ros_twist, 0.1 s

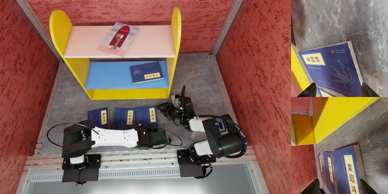R 264 -135 62, 48 75 -46, -16 -44 -88, 53. L 132 -71 61, 51 -17 -84, -80 28 -54, 62. Camera -125 -50 919, 49 0 -87, -4 -100 -2

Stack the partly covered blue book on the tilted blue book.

right_twist: {linear: {x: -0.007, y: 0.003, z: -0.002}, angular: {x: -0.01, y: -0.01, z: 0.06}}
right_gripper: {position: 0.054}
left_twist: {linear: {x: 0.000, y: 0.000, z: 0.000}, angular: {x: 0.00, y: 0.00, z: 0.00}}
left_gripper: {position: 0.062}
